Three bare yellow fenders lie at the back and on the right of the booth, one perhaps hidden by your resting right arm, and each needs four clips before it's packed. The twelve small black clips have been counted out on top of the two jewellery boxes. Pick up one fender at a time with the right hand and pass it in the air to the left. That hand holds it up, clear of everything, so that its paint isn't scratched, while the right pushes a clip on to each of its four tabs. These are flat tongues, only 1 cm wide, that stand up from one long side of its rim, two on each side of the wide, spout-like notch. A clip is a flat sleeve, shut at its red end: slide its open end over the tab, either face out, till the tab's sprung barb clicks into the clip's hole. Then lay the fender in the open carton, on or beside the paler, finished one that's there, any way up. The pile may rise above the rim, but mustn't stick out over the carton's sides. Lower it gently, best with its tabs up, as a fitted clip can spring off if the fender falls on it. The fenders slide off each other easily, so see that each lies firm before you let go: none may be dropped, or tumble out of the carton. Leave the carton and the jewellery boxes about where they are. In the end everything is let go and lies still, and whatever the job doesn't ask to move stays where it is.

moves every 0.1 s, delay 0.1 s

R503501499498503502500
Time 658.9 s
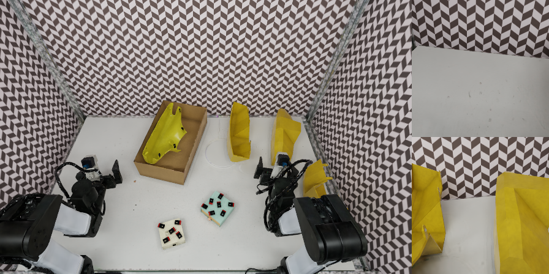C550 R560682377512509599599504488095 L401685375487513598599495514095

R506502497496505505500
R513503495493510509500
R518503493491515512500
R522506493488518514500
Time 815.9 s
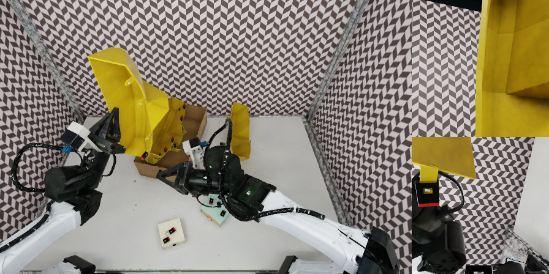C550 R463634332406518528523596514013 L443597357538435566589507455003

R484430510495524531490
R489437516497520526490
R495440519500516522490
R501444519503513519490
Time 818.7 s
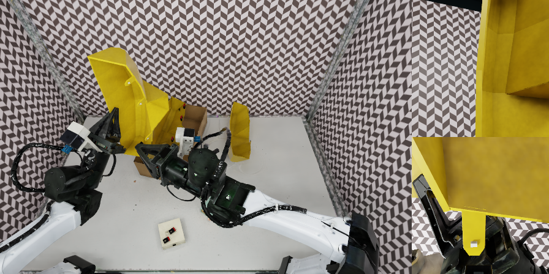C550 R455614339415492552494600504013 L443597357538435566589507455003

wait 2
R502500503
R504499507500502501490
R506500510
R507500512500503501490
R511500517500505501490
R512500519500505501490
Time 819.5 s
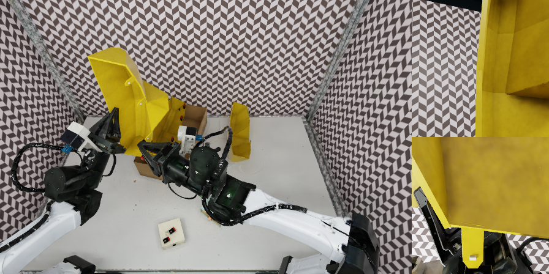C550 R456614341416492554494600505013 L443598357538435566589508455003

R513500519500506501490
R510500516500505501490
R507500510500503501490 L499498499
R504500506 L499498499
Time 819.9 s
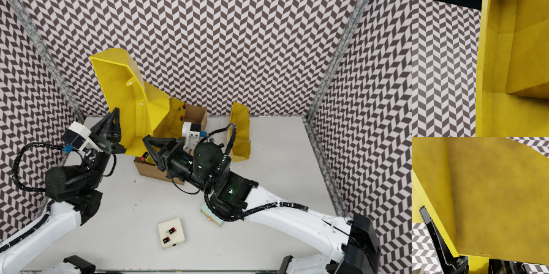C550 R458614344417492556494600505013 L443598357539436566589508455003

R503500505 L499498499
R503500504 L499498499
R503500504 L499498499
R503500504 L500498499
R501500501500501501490 L500498499
R499500498 L499498499
R498500496500500501490
R497500495500499501490 L499498499
R496500493
R495501492
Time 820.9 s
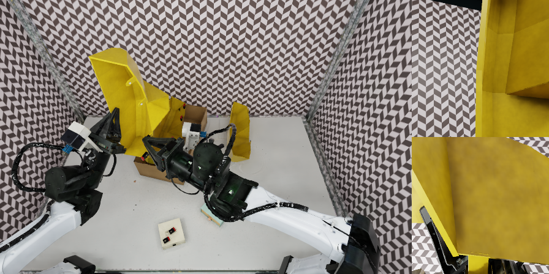C550 R458614344417492556494600505013 L443598357539436566589508455003

R496501494
R497502495
R497502496
R497502496
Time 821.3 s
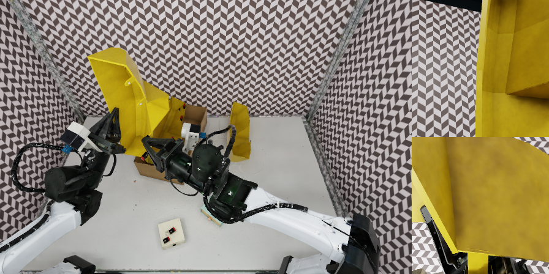C550 R458613344418492557493600505013 L443597356539435566589507455003

R497502495
R497502496
R497502496
R497502496
R495502493500497500490
R494503491500496499490
R493503489500495499490
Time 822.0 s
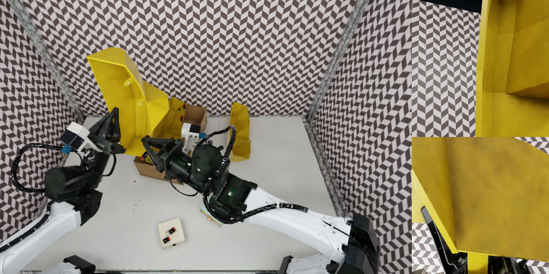C550 R458613343418491557493600505013 L443597356539435565589507455003

R492503487500494499490 L501502502
R492504488500495499490 L501502502
R492504488500495499490 L501502503
R492505489500494499490 L501503503
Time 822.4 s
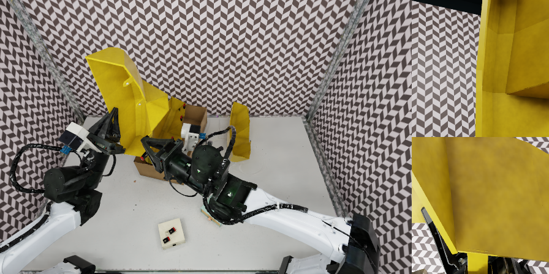C550 R458613343419491557492600506013 L443597356539434565589507454003

R492505489500494499490 L501503503
R492505489500494499490 L501503503
R492505489500494499490 L501503503
R492505489500494498490 L501503503
R492504489499494498490 L501503503
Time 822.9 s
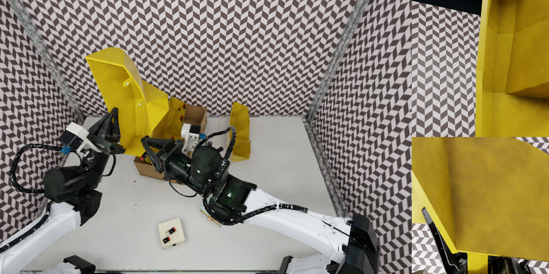C550 R458613343419490557492600506013 L443597356539434565589507454003

R492505489499494498490 L501503503
R494504492499495498490 L501503503
R496505495499496498490 L501503503
R497505498499496498490 L501503503
R499505500499497498490 L501503503
R500505502499498498490 L500503503
R501505503 L500502503
R500504502 L500502502
R500504502
R500503501
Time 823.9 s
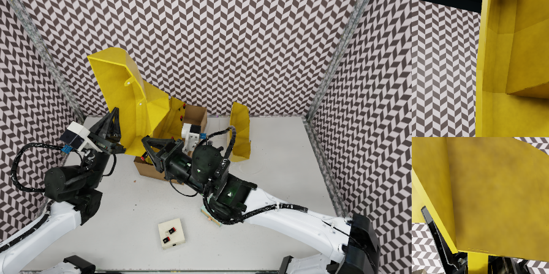C550 R458613343419491557493600505013 L443597356539435565589507454003

R500503501
R500502501
R500502501
R500502501
hold
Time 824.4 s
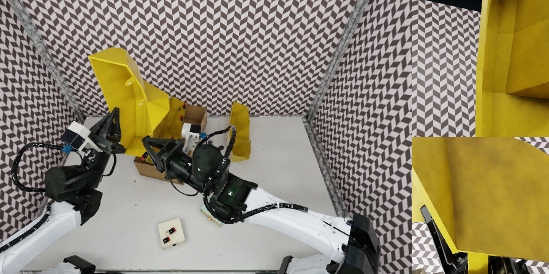C550 R458613344418492556493600505013 L443598357539436566589508455003

hold
hold
R499501500500500500514
R499501500500500500511
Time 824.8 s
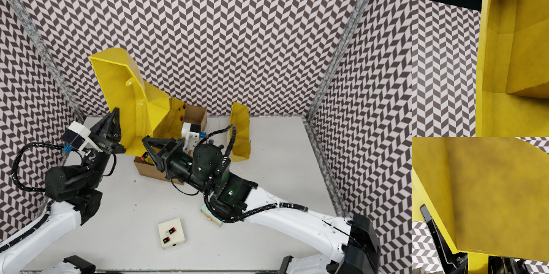C550 R458613344417492556493600505015 L443598357539436566589508455003

R500501500500500500509
R503501506500504500500 L500497496
R505501509499506500500 L500494493502502499497
R505501509499506500500 L500494493503502499497
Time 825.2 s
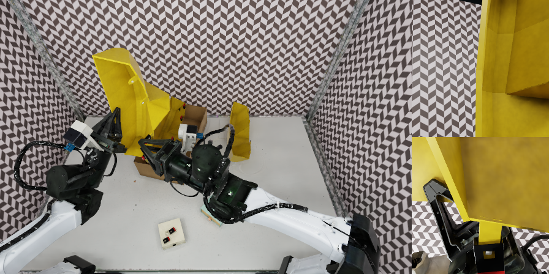C550 R456613341415492551493600505024 L443599358538437568590507456003

R514503503499505499500 L500494493503502499498
R523505495499504499500 L500494493
R528519495497502492500 L500495494
R527529498495500486500 L500496495
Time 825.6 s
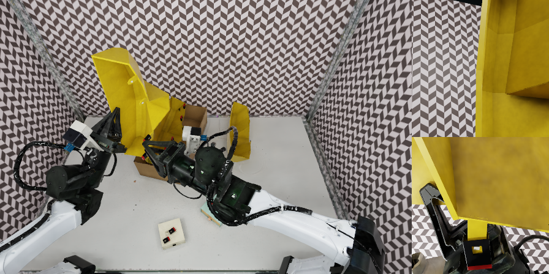C550 R461615340416494554495600504024 L443598358538437567590507456003

R517528502495500486500 L500497496
R513540504494498481500 L500499498
R512550502492496478500
R511541502494496481500
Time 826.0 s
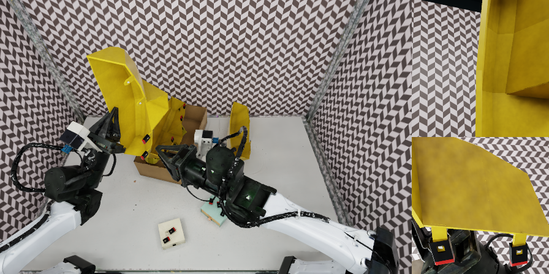C550 R467623342417509555510600498024 L443597356538435566589507455003

R514541500494495481500 L501502501
R515542498493494479500 L500502501
R513534498495495483500 L500502501
R514535498494495482500 L500502501
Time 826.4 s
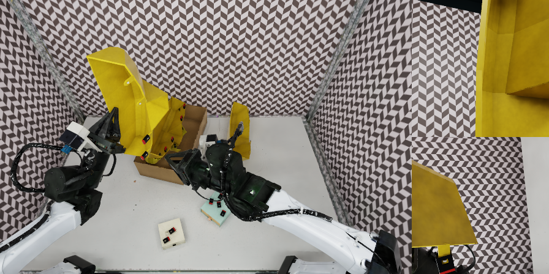C550 R472636343419529551529595491024 L443597356538435565589507455003

R514536499494494481500 L500502501
R512528501495495484500 L500502501
R512531502494495482500 L500502501
R513536501493494480500 L500502501
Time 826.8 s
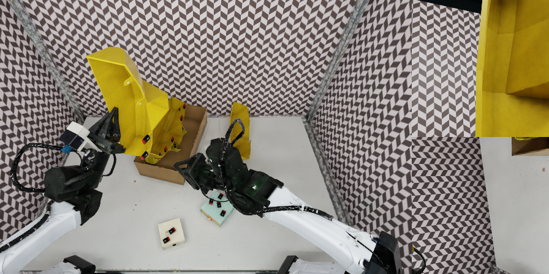C550 R476646343424545546544589486024 L443597356538435565589507455003

R511530501495495483500 L500502502
R514535501494495482500 L500502502
R515537501493495480500 L500502501
R512529503495496484500 L500502501
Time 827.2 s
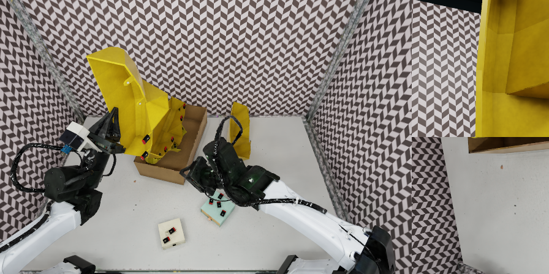C550 R481656343432561540560578482024 L443597356538435565589507455003

R514532503494495482500 L500502502
R517535502493495481500 L500502501
R514528503494496484500
R516533502494496482500
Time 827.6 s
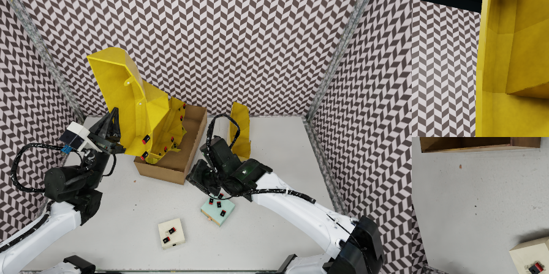C550 R485666344442575533573565479024 L443597356538435566589507455003

R518536503493495480500
R515529504495496483500
R519533505494497481500
R521536504494497479500
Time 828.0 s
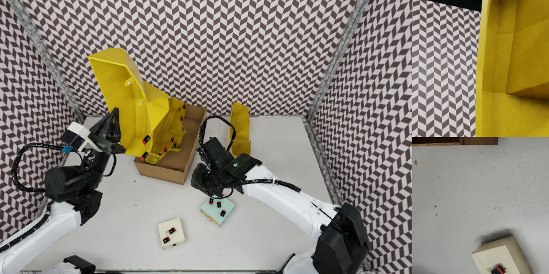C550 R489676344454585525583552478024 L443598357538435566589507455003

R518529505495497482500
R519530505495497482500
R520527504495497483500
R519526505495498483500
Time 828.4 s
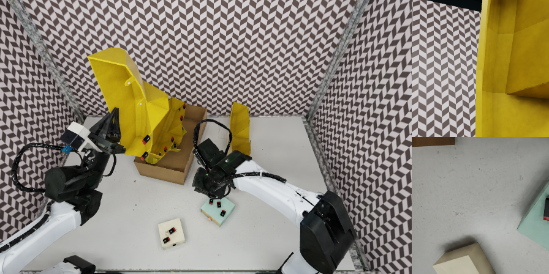C550 R493685345467593519590537478024 L443598357538435566589507455003

R516522504496498485500
R515518503497498487500
R514515503497499488500
R513514503497499489500
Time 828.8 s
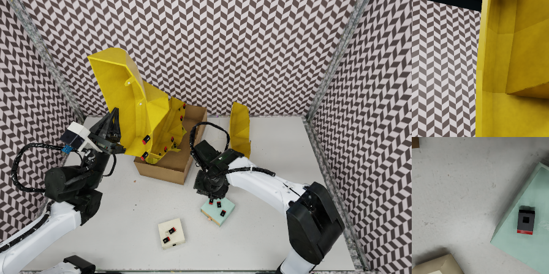C550 R496691346477596515594526479024 L443598357538435566589507455003

R512514503497499490500
R512513502497499491500
R512512502497499491500
R512511503498500491500
